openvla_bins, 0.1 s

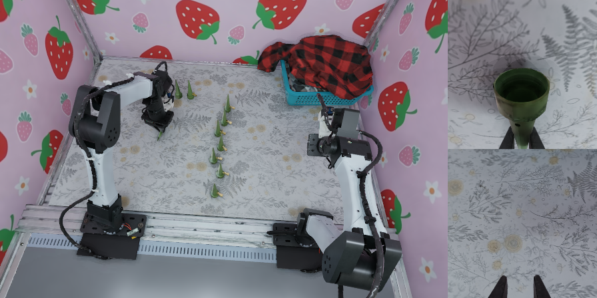R 297 -16 844, 2 -8 100, 100 7 -1, 22. L -239 -76 1010, -3 52 85, 95 28 -14, 13. Camera 876, 2 -49 -87

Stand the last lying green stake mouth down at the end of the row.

128 128 128 128 128 128 62 128 128 128 128 128 128 0
